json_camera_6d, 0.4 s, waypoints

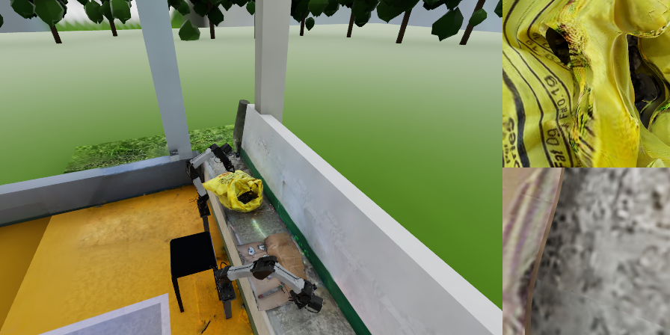R 266 760 1410, -1 46 89, 47 79 -40, 0. L -157 8 1969, 47 63 62, 31 54 -78, 95. Camera 1433, 0 -83 -56
{"right": {"position": [0.266, 0.760, 1.410], "rotation": [0.882, -0.415, 0.224, 0.471, 0.786, -0.400], "gripper": 0.000}, "left": {"position": [-0.157, 0.008, 1.969], "rotation": [0.827, -0.560, -0.054, 0.313, 0.538, -0.783], "gripper": 0.095}}

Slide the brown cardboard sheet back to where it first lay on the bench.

{"right": {"position": [0.246, 0.736, 1.438], "rotation": [0.874, -0.431, 0.226, 0.486, 0.792, -0.369], "gripper": 0.000}, "left": {"position": [-0.157, 0.009, 1.969], "rotation": [0.827, -0.560, -0.054, 0.313, 0.537, -0.783], "gripper": 0.095}}
